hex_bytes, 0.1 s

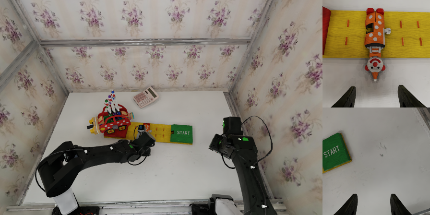R 267 716 368, 5 91 42, 88 16 -45, 50. L -93 827 432, 8 79 61, 99 -2 -10, 62. Camera 878, 1 76 65, 100 -1 0

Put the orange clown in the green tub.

80080080080080080078880480581A80680A80855C
